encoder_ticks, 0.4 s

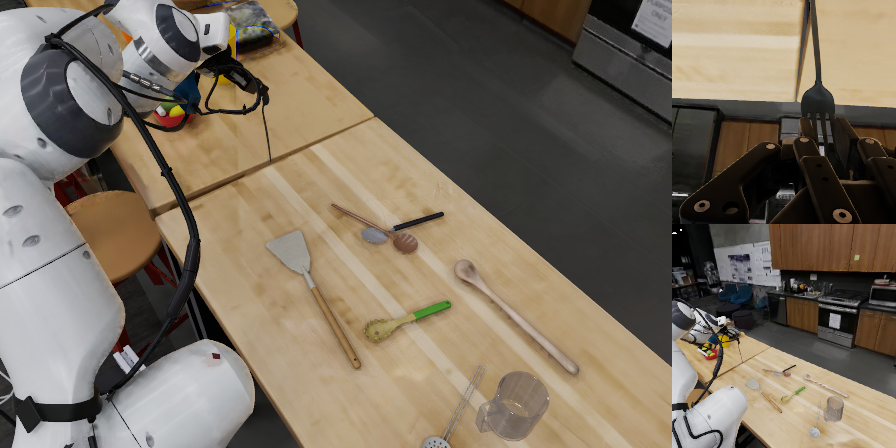R joints 86 44 -46 -91 -15 142 75, 576 521 210, 64 -16 -76, 20 98 -3, 24. Camera -12 -292 919, 46 47 -75, 71 -71 0
3025,2549,1528,1014,1876,3661,2903,24

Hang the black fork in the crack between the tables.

2989,2598,1552,1025,1895,3720,2913,0
